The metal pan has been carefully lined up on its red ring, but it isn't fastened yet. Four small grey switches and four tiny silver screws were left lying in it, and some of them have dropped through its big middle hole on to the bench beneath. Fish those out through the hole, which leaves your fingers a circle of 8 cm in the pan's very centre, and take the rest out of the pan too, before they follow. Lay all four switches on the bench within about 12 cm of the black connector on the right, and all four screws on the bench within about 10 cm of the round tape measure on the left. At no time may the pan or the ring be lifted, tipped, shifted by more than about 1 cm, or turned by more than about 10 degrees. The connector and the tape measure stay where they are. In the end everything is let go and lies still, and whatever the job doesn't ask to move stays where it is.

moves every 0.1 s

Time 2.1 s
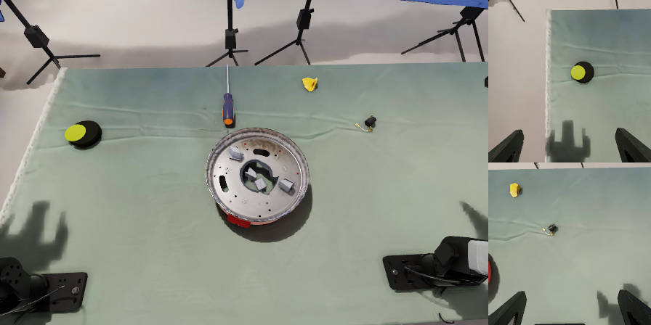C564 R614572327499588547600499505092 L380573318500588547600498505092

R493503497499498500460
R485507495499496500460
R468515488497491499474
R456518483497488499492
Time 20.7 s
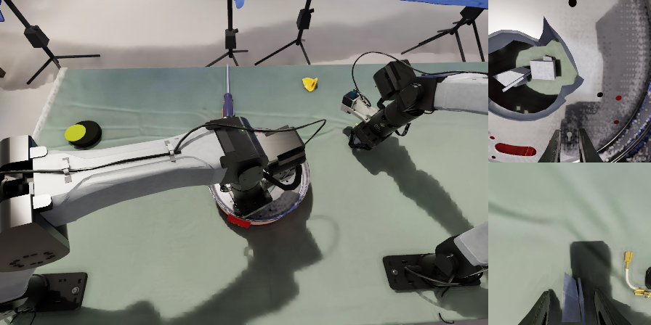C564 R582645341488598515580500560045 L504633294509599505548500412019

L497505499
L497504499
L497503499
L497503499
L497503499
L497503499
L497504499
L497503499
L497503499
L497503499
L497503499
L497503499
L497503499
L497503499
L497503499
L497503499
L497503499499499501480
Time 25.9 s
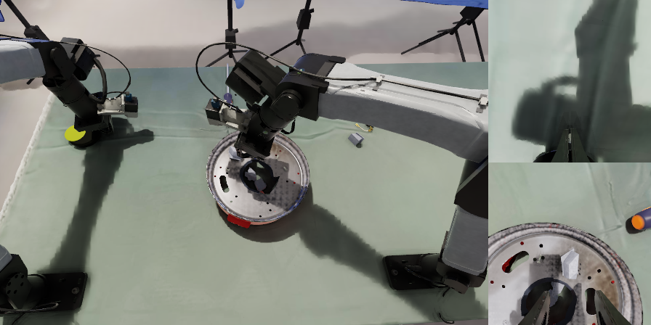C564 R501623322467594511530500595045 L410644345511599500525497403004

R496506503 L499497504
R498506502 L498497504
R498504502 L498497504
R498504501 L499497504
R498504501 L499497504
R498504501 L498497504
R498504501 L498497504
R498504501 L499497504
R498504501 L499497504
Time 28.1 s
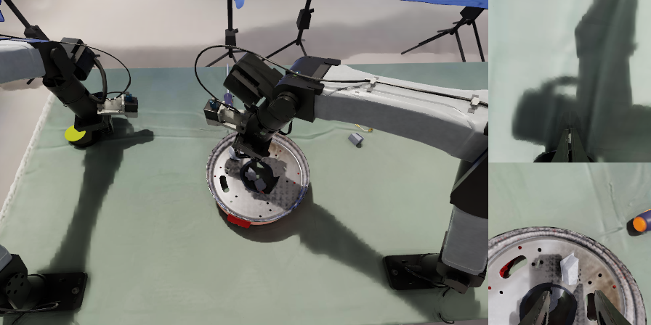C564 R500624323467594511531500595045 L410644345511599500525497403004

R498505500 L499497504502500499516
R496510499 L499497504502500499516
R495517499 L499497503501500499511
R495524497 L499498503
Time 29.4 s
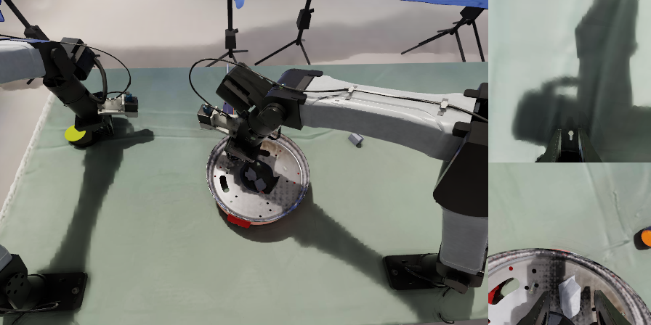C564 R495630324464593512532500595045 L410644345511599500524497403018

R506512495499499497500 L499497503
R506512495499499497500 L499497503
R505508496499499497500 L499497504
R503505497 L499497504
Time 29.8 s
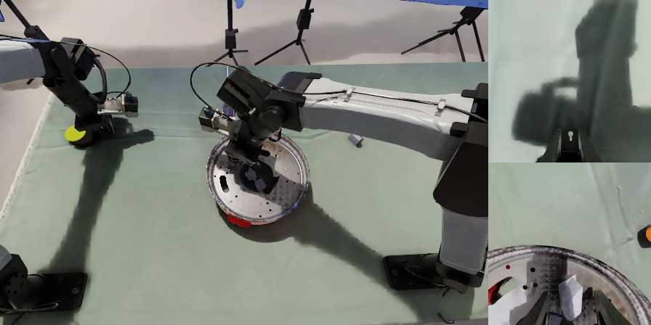C564 R496632324465593512532500595045 L410644345512599500524497403018

R503505497 L499497504
R503505497 L499497504
R503504497 L498497504
R503504497 L499497504
R503504497 L499497504
R503504497 L499497504
R503504497 L499497504
R503504497 L499497504
R502504497 L500497504
R503504497 L500498503
R503504498 L500499502
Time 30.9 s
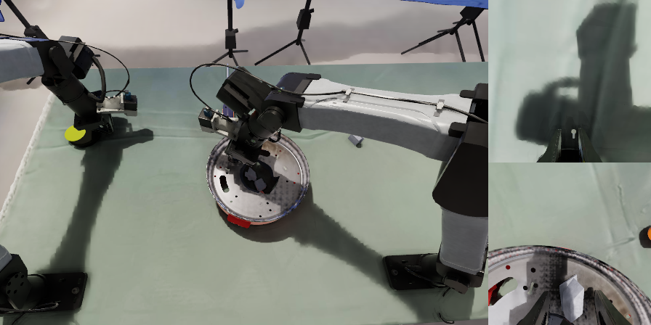C564 R496632324465593512532500595045 L410644346512599501524498403018

R503504498
R503503498
R503503498
R503503498
R503503498
R503503498
R502503498
R501502499
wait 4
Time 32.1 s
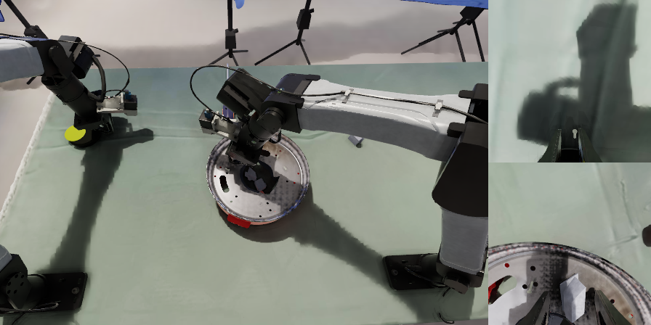C564 R496633323466594511531500595045 L410644346512599501524498403018

R500500500500500500460
R500500500500500500460
R500500500500500500477
R500500500500500500479
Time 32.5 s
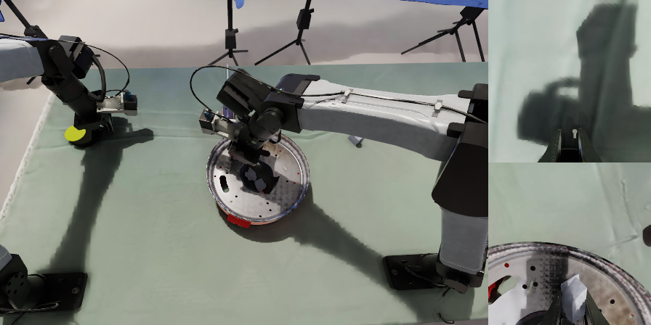C564 R496633323467594511531500595021 L410644346512599501525498403018

R500500500500500500479
R500500500500500500479
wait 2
L500492502503500500500
L500483503505500499500
R500492500501500502490 L500475502505500499500
R499484501502500503490 L499467503506500499500
R501476500502500504490 L502456502507501499500
R503468499502500504490 L506448500507502499500
R511462499503502504490 L526447491507508499500
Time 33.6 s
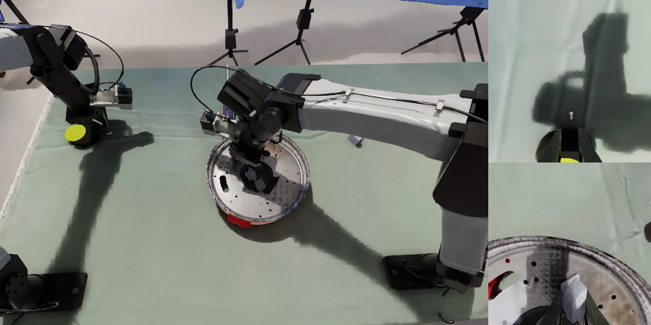C564 R498633322468594510531501595021 L410635345512599501524498403018

R516455501504503506490 L546449484506513499500
R534454504504508506490 L568459475505519499500
R551458506503512505490 L580468472505521499500
R568469512503517505490 L581476468503520500500
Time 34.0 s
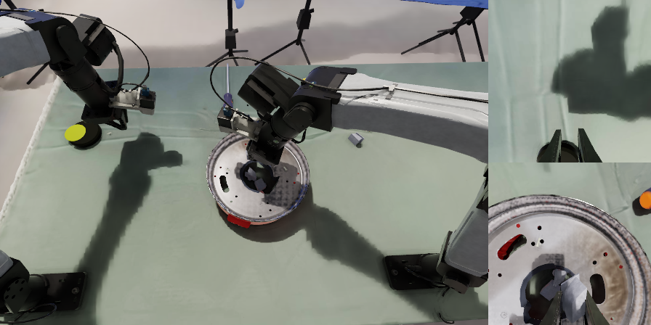C564 R510626320469594511536501593021 L431627337512599499503499400018

R577477517503521505490 L580478467503519500500
R579483517503522504490 L578479469503518500500
R578485515503523504490 L577484469502518500500
R577487515504522504490 L577491469500518501500
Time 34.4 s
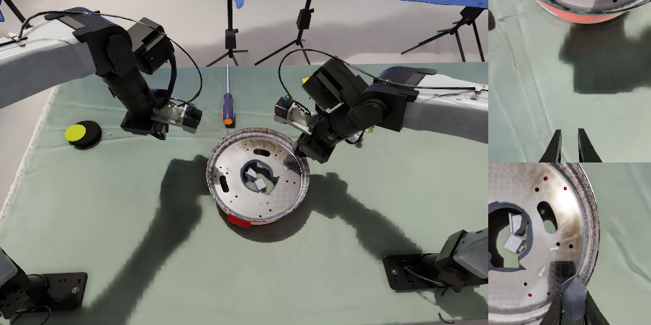C564 R538625322473595517555501583021 L458620326513599498478501402018

R578488515504522504490 L576498467499518503500
R578489515504522504490 L574500468499517503500
R577490514505521503490 L572500470500516502500
R576493513505519503490 L557506479501512501500
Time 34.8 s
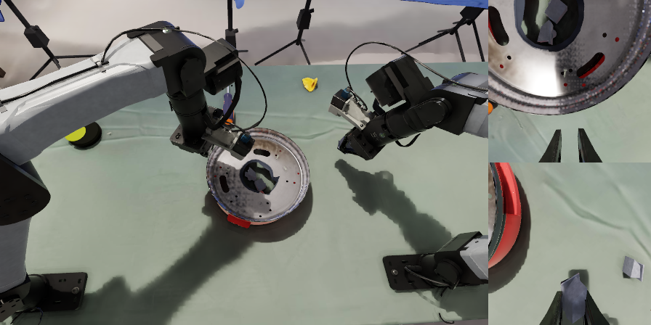C564 R566625326479595524575500566021 L483620316510599494458498409018

R576496512504518502490 L544512485501509501500
R571507514504516503490 L525518492501504502500
R565516516504514503490 L514521497
R541527517503509503490 L507518497
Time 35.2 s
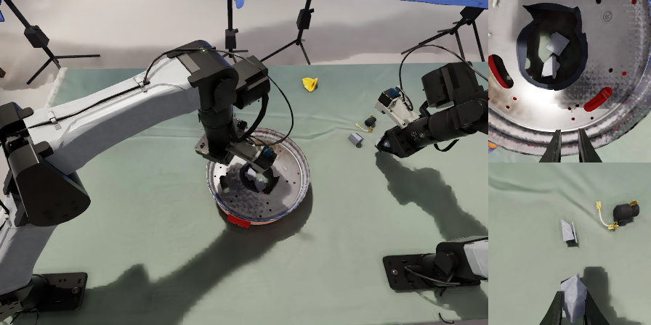C564 R591631330485594530588499547021 L492624314511599494453500412018

R519533518503504502490 L503516496
R503532513 L500515493499500504500
R498525508 L499513492499500504500
R498513507501500503490 L499512492499500504500
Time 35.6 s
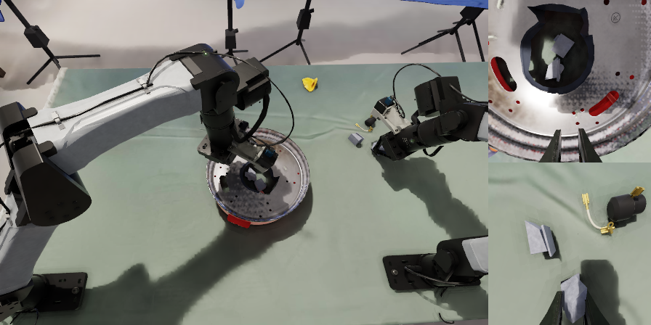C564 R593642334486594530589499546021 L493626315511599494453500412018

R498506507502501503490 L499510492499500504500
R498501505502501503490 L499510492499500504500
R499498505502501503490 L499509492499500503500
R499497504502500503490 L499509492499500503500
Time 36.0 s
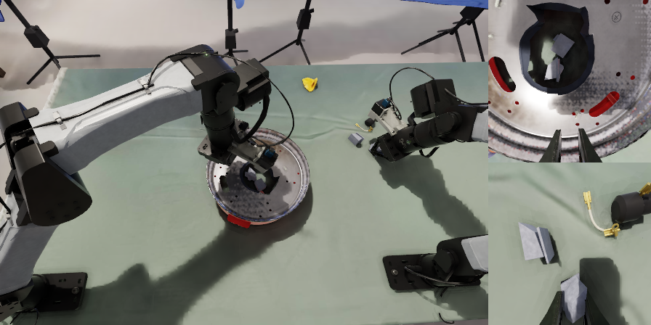C564 R593644334486595529589499546021 L493626315511599494453500412018

R499496505503500502490 L499508492499500503500
R499496505503501502490 L499508492500500503500
R499496505503501502490 L499507492500500503500
R499496504503501502490 L498507492499500503500
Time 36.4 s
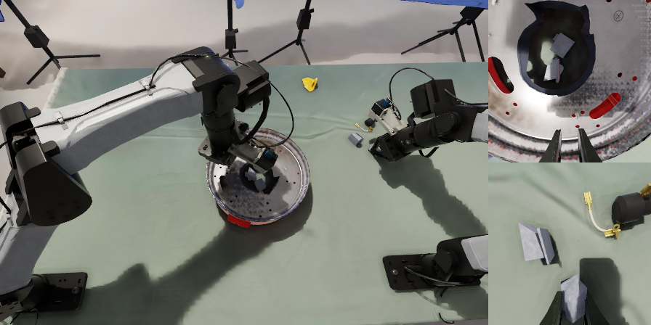C564 R593644334485594529589499546021 L493627315511599494453500412018

R499496504503501502490 L499505492500501503500
R500495504502501502490 L499505492500501503500
R500495505503501502490 L499505492500500503500
R499495505503501502490 L499505492500500503500
R499495505503501502490 L499505492500501503500
R499495505503501502490 L499505492500501503500
R499495505503501502490 L499505492500501503500
R500495505503501502490 L499505492500501503500
R500495505503501502490 L499505492500501503500
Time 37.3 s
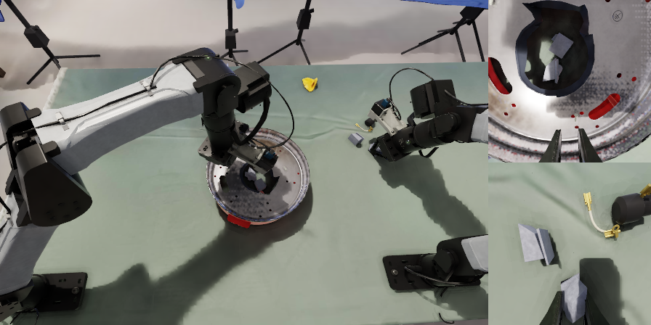C564 R593644334485594530589499546021 L493628314510599494453499412018

R499495504 L499504494
R499495504 L499501497
R499495503
R499495504
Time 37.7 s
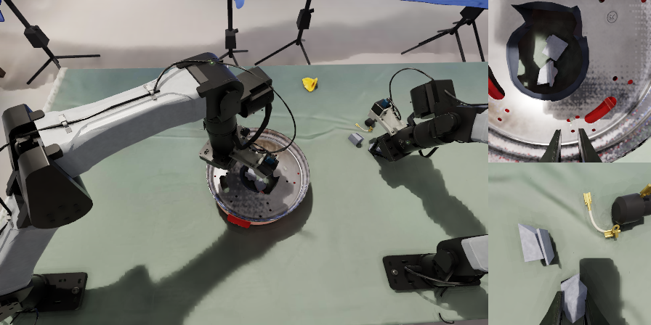C564 R593644334485594530589499546021 L493628313508599494452498412018

R499495504
R499495504
R499495504
R499495504
R499495503
R500496502
R501496502
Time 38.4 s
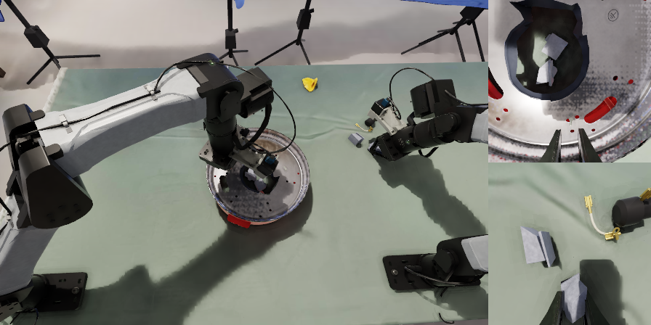C564 R593644335484594530589500546021 L493629313508599494452498412018

R501496502
R501496502501501501527 L499504499
R501496502501501501527 L497509498
R501496502501501501521 L498509498
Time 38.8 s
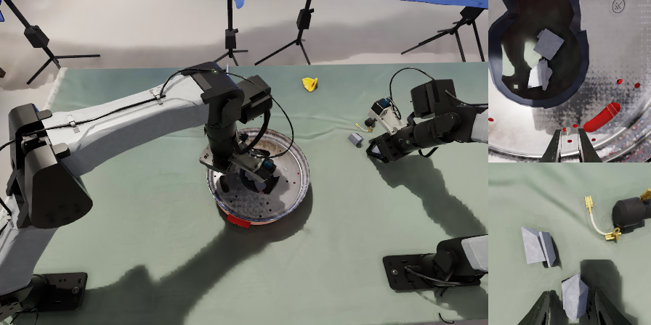C564 R593644335484594530589500546046 L492633312506600492452496412018

R501496502 L500502499
R501496502 L502500500
R501496502 L502502500
R501496502 L502502500
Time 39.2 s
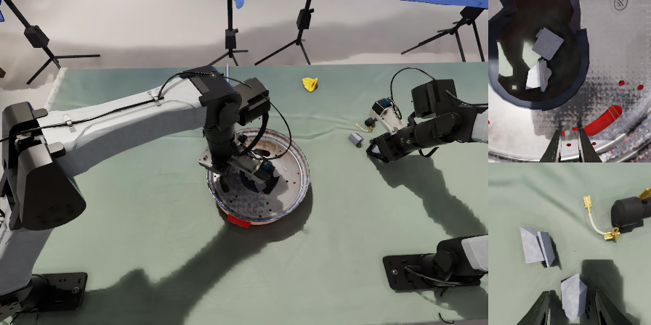C564 R593644335484594531589500546047 L492634312507599493453498412018

R500497502 L501501500
R500497502
R500497502 L501502500
R500496502 L501501500
R500496502
R500497502 L501502500
R500497502 L501501500
R500497502 L501501500
R500497502 L501501500
R500497502 L501501500
R500497502 L501501500
R500497502
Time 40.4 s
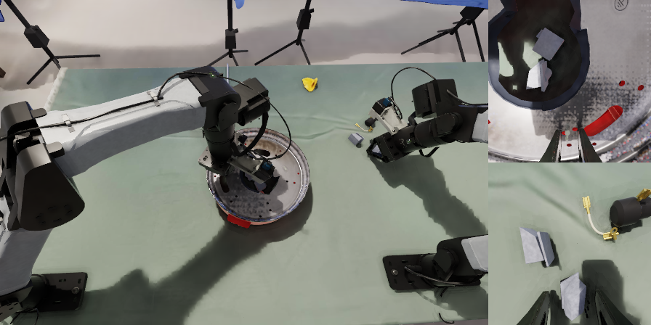C564 R593644335484594531589500546047 L492634312508599494453498412018

R500497502
R500498501
hold
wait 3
R500491503503500500485 L501501499500500500481
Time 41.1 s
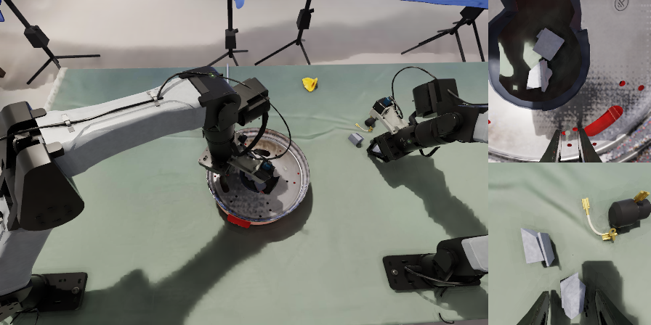C564 R593643335484594531589500545047 L492634312508599494453498412018

R500484505506500500485 L501501499500500500481
R500477504507500501493 L499501497
R501476500505500500500 L499501497
R502475495 L500493498500500499500
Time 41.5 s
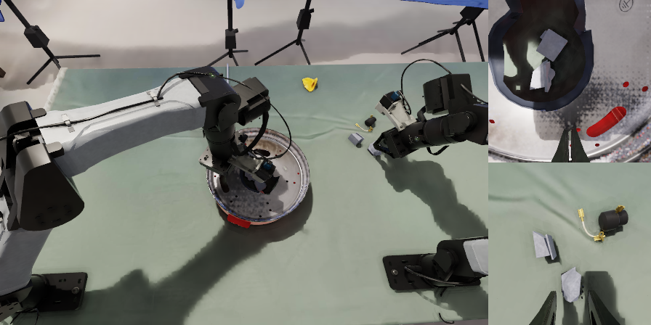C564 R593637335483591537589498545033 L492634313509599495453499412004

R502472494 L501485498501500498496
R492462488503498500500 L500477499502500497496
R482454482503496501500 L500469499502500496496
R459457480503494501500 L495461503503498496496
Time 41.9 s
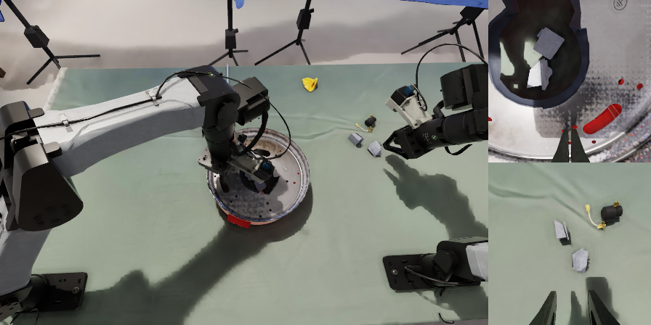C564 R590624328481591536588499548033 L491633312507600494453498412004

R440465481503493501500 L492454507503496495496
R430481481501494501500 L476454519504488494496
R430491482500496500500 L460457529505481494496
R430495484499498500500 L437469537503472496496
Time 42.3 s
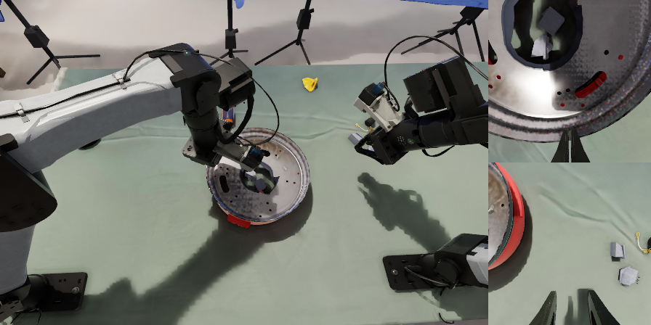C564 R564616320472590535579501561033 L482624315509599495463499407004

R429498485499498499500 L427482541502468498496
R428498486500499499500 L423492539501466499496
R426497487501498500500 L424495537501466500496
R424499489501498500500 L425494536501466499496
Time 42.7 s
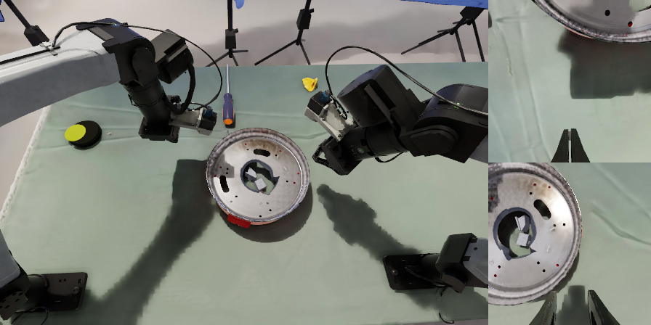C564 R542615314469590530574503567033 L460624327510600498494499400004

R423502490501497500500 L425492536502466499496
R424512493501497500500 L425492536502466499496
R426520495502497500500 L425492536502466499496
R444533503 L425494536502466499496
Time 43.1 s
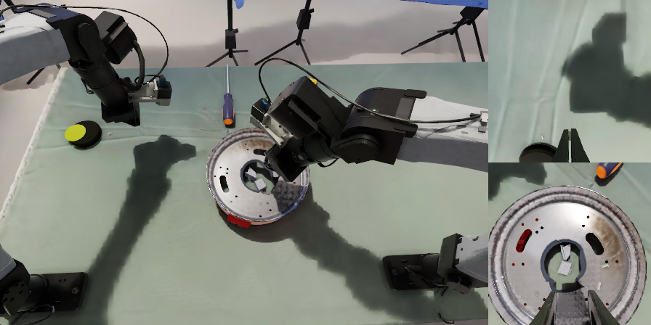C564 R513617310464589527569505573033 L433625340509600501535498406004

R461542509 L425496536502466499496
R479539511502501497500 L428507536501468500496
R486532511502501497500 L432519539501469500496
R491522508502500497500 L453534533501477500496
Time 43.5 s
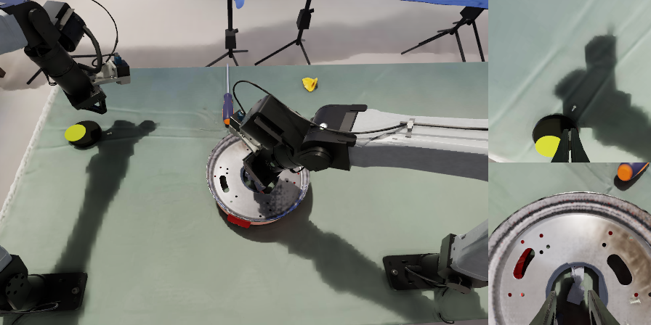C564 R506627312465590527569505573033 L410629351508600506565499424004

R493518506502500497500 L470543524500484500496
R494514505502500498500 L487538512499492500496
R494510504503500498500 L495534502496496500496
R496509504502500498500 L497526499496498500496
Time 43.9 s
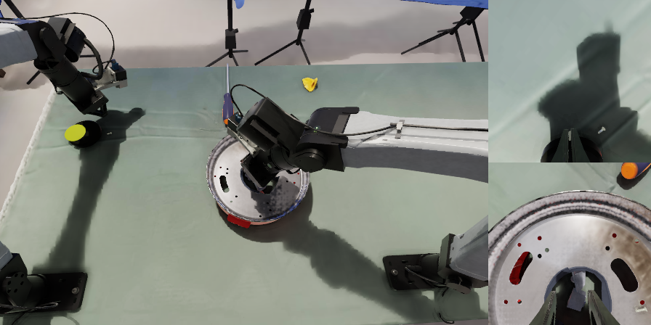C564 R505629313465590527569505573033 L405639356508599507571500430004

R496509504502500498500 L497519501498498500496
R496509503502500498500 L497513501
R496509503502500498500 L497510500
R496509503502500498500 L497508500
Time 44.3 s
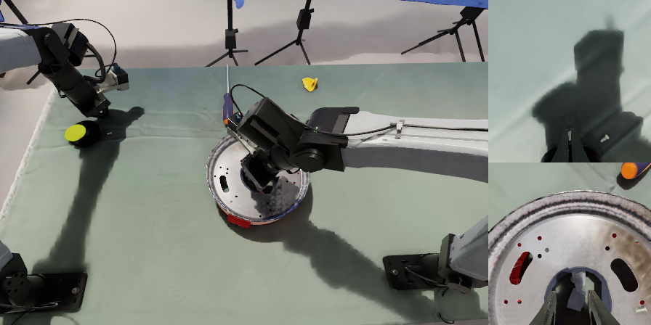C564 R505629313465590527569505573033 L405642356508599508572500430004

R496509503502500498500 L497507500
R496509503502500498500 L496507500
R498508503502500498500 L496507500
R499504503 L497507500
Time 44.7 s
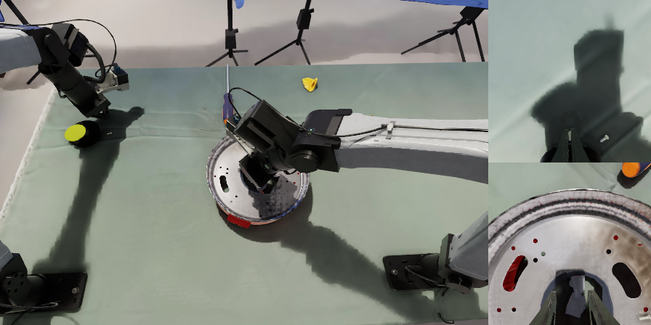C564 R504631314466590528569504572033 L405642356508599508572500430004

R499500502 L497507501
L496507501
L496507501
L497507501
L497507501
L497507501
L496507501
L496507501
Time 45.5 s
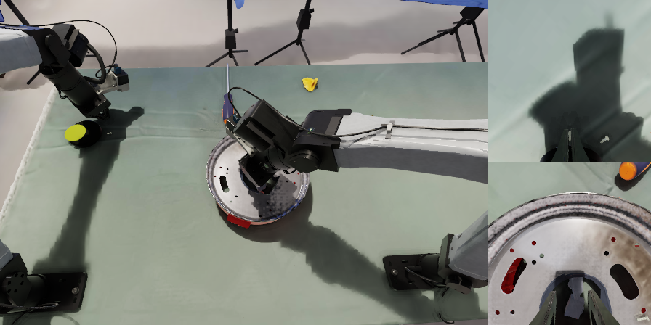C564 R504631314466590529569503572033 L405642356508599507572499430004

L497505501
L498503501
L498503501
L498503501
L497503501
L497503501
L498503501
L498503501
L498503501
L498503501
R501507499499500498500 L498503501499499500515
R502513499498500497500 L498502502499500500515
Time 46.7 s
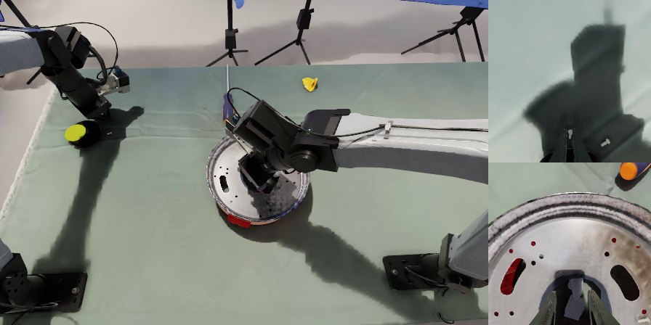C564 R504632314467590529569503572033 L405644355508600506572499431012

R503520499498500495500 L498500502500500500511
R504523498497500494500 L498497503
R504521498497500495500 L498496503
R505519498498500495500 L498496503
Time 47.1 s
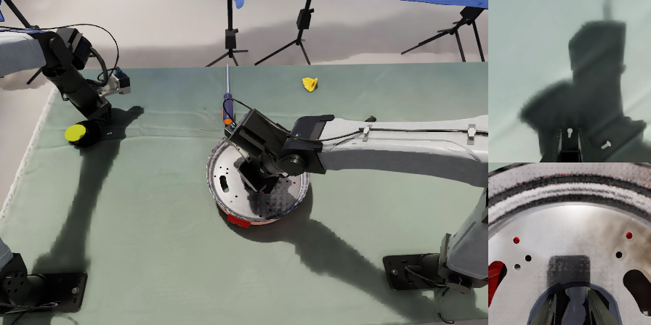C564 R505639314472592526569501572033 L405644355507600505572498431017

R504514497498500496500 L498496503
R504512498498500497500 L498496503
R503507499 L498496503
R502503498 L498496503
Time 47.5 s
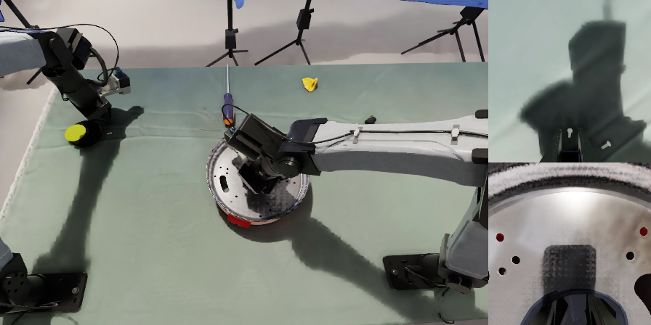C564 R506642314475593525569500572033 L405644355507600505572498431017

R502501498 L498496503
R502501498 L498496503
R502501499 L498496504
R502501499 L499497503
R502501498 L500497503
R501501498 L500497503
R502501498 L500497502
R502501498 L500497503
R502501498 L500497503
R502501498 L500497503
R502501498 L500498503
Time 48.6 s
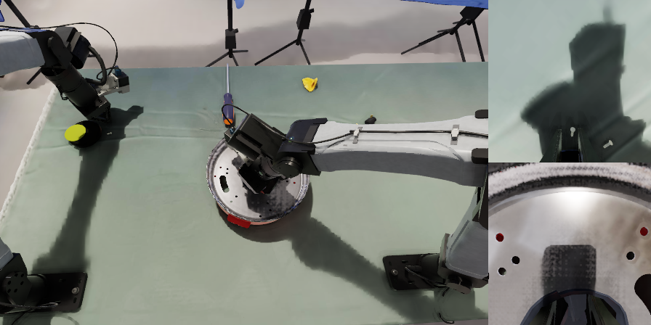C564 R506643314475593525569500572033 L405644356507600506572499431017

R502501499 L500498502
R502501499 L500498502
R501501498
R501501498 L500499501
R502501499
R502501499
R501501498
R501501498
R502501499
R502501499
R501501498
R501501498
R502501499500500499467
R502501499500500499467
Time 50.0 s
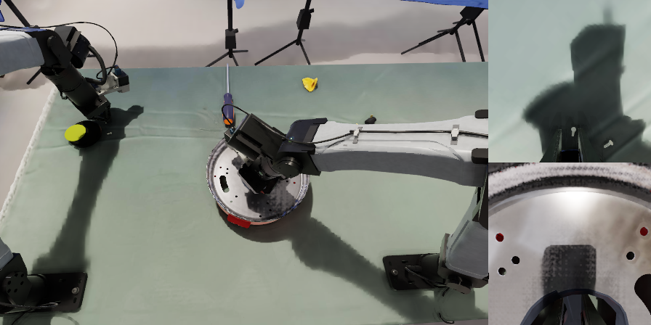C564 R506643314475593525569500572017 L405644356508600506572499431017

R502501499500500499483
R502501499500500499483
R502501499500500499483
R502501499 L500490502502500500500
R502501499 L500482504505500500500
R502501499 L499474505506500500500
R502501499 L499466504506500500500
R502495499500500500490 L504454502507499499500
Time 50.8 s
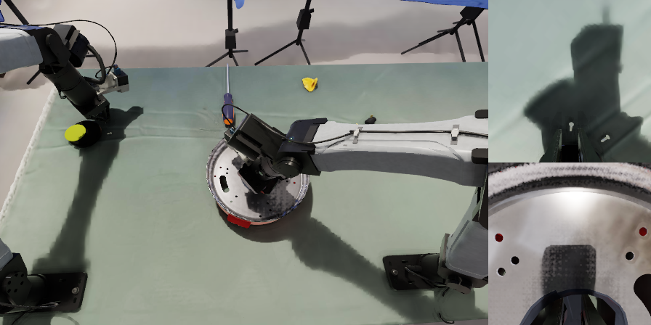C564 R506643314475593525569499572017 L405642355507600505572498431017

R502488498500500501490 L508446501508499499500
R504478498501500503490 L530445493510498497500
R504468498502500504490 L552449486511497496500
R504458497503500506490 L575462476509496494500
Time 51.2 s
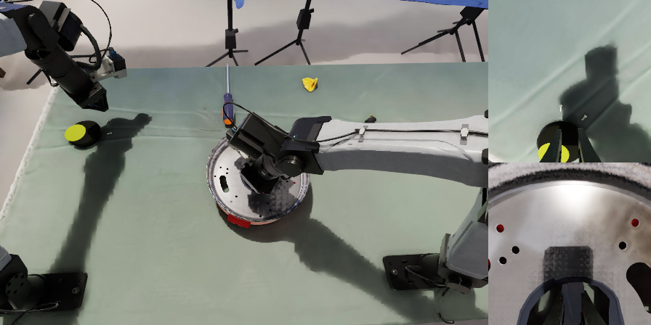C564 R508640313476594524569499572017 L414627353509599513572503431017

R504453498503500508490 L586477468506495493500
R506444501505501511490 L585489466505492492500
R508439504506502513490 L583493465504490492500
R528444515505507511490 L580491465505489493500
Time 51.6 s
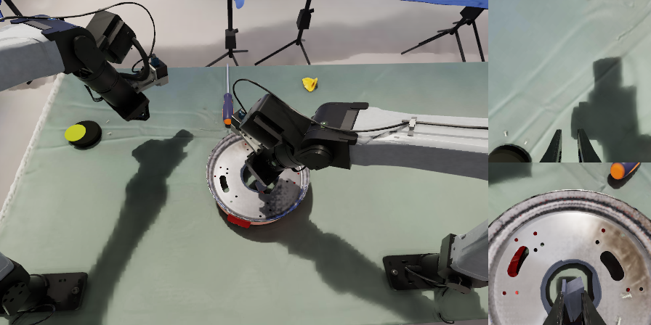C564 R508624313466589530570503572017 L443624344516597519572502431017

R547455525504512508490 L579488466506489493500
R566478537501518502490 L577488466506488493500
R572492541499520499490 L576488467506488493500
R574502540497520496490 L576488470507488493500
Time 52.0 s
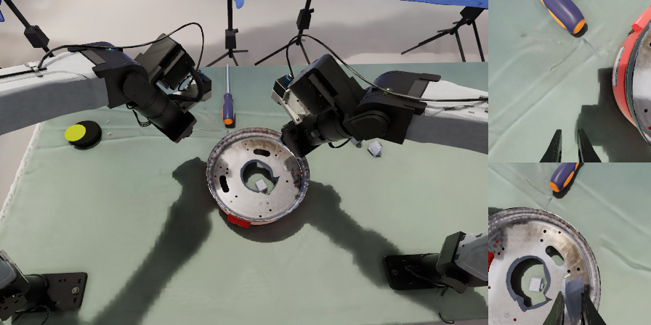C564 R528616326471588537582503557017 L471622331521594525575501434017

R574505539496520496490 L579488475508488493500
R573503538496519497490 L581493477508488493500
R572502537497519498490 L580498477507488494500
R569506537497518498490 L579500479507489494500
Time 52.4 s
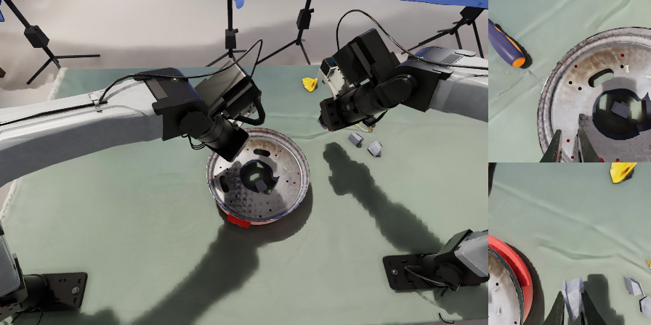C564 R550618340484591538593500537017 L495620323526591533578500437017

R566512537496517499490 L576500480507489495500
R557527537495514499490 L561507488506490496500
R548542539494512499490 L548514495506491496500
R527548534496507500490 L527519505504492498500
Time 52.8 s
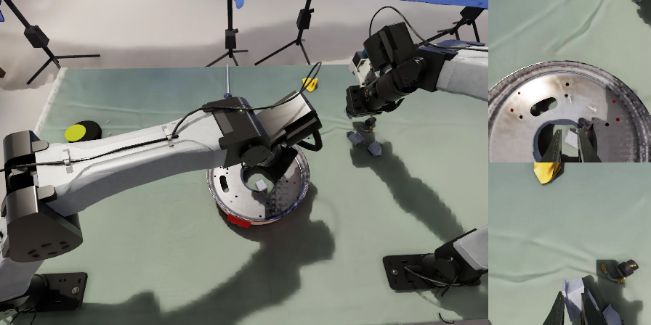C564 R573628355497593537599497515017 L520623317529587539581500441017

R514546527497503501490 L514521510502494500500
R502534517 L508517509502496500500
R500527510 L506512506502497500500
R499518506 L505506504502497499500
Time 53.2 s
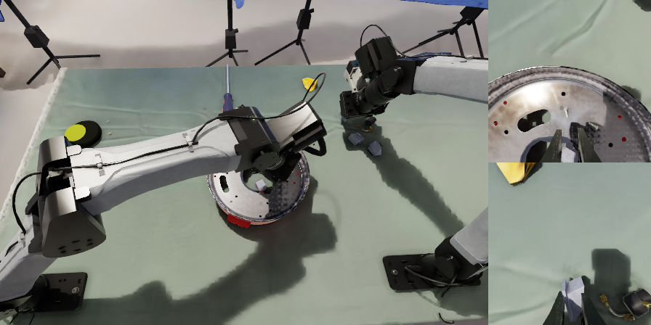C564 R575639361498593536599497514017 L522628319527588540582501443017

R500514504 L504502504502497499500
R501510501 L504500503502498499500
R501507500 L503500503502498499500
R501505499 L502502502
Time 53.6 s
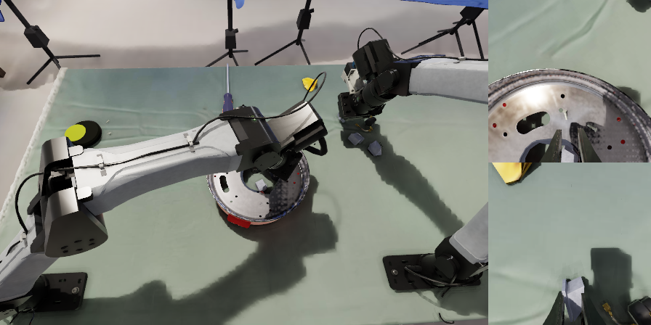C564 R575641362498593536599497514017 L523628319528587540582500443017

R501504499 L502502502
R501504499 L502503502
R501504499 L501503502
R501504499 L501503502
R501504499 L501503502
R501504498 L501503502
R501505497 L501503502
